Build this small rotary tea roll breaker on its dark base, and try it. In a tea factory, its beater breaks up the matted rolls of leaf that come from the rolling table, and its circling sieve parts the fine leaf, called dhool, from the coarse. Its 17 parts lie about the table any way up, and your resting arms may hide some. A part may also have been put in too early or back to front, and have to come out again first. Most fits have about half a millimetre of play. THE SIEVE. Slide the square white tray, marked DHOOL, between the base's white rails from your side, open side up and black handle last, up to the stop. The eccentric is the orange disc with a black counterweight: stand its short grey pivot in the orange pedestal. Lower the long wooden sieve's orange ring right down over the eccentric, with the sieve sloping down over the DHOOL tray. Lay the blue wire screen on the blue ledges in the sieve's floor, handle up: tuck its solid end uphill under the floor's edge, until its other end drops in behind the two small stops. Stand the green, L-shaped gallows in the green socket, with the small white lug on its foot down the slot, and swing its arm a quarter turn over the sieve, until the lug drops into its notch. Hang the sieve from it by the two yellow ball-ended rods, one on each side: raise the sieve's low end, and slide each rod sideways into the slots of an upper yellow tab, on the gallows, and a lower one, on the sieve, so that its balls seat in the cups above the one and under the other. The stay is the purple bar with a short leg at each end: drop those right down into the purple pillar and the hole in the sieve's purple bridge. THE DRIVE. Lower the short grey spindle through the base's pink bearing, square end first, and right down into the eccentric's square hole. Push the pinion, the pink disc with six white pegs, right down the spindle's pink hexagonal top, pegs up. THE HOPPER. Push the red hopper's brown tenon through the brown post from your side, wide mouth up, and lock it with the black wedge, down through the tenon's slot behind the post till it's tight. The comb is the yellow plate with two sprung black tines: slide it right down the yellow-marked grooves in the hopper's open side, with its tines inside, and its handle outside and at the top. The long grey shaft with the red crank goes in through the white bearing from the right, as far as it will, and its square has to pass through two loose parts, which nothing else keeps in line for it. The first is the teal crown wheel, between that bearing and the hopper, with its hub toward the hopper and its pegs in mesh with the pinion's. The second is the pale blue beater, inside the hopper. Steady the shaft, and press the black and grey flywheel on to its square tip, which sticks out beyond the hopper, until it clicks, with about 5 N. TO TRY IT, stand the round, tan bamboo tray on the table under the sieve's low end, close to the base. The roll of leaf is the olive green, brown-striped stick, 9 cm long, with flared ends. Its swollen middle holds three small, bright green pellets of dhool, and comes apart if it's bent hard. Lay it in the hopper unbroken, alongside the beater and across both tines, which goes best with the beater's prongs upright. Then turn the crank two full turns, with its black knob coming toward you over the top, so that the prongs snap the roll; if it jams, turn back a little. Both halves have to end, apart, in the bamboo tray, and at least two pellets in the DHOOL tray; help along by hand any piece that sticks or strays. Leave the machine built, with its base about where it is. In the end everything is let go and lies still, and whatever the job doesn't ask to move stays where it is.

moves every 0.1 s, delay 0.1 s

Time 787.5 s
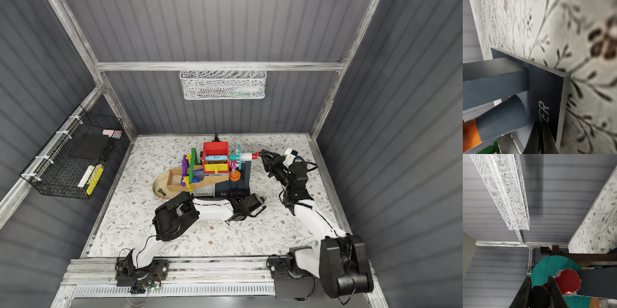C551 R532654372447499585500600502017 L508720359500561579501579439000

R500509493 L498509497496501501500
R500509494 L498509497496501501500
R500511493 L498509497496501501500
R500513493 L498509497496501501500
R500513493 L498510497496501501500
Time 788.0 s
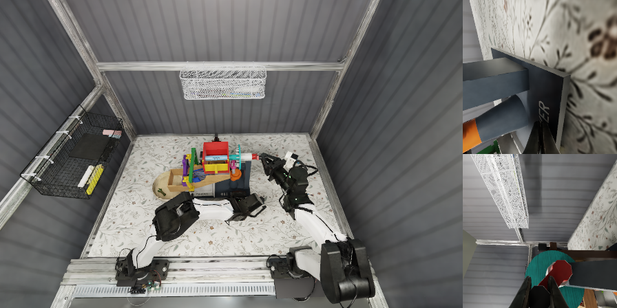C551 R532656369447498585500600502017 L508720359500561579501579439000

R500514493 L498509497496501501500
R500512495 L498510497496501501500
R500511496497500500490 L498509497496501501500
R500509497497499500490 L498509497496501501500
R500509497497499500490 L498509496496501501500
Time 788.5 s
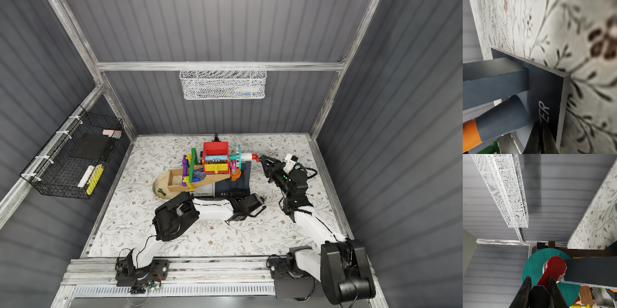C551 R532657369447497585500600503017 L508720359500561579501579439000

R500509497497499500490 L498510497496501501500
R498509497497499500490 L498509497496501501500
R498509497497499500490 L498509497496501501500
R499509497497499500490 L498509497496501501500
R500509497496499500490 L498509497496501501500
R500509497497499500490 L498509497496501501500
R499509497497499500490 L498509497496501501500
R498509497496499500490 L498509497496501501500
R498509497497499500490 L498509497496501501500
R499509497497499500490 L498509496496501501500
R500509497497499500490 L498509497496501501500
R500516496496499500490 L498509497496501501500
R499524495496499500490 L498509497496501501500
R498523496496499500490 L498509497496501501500
R498525499496499500490 L498510497496501501500
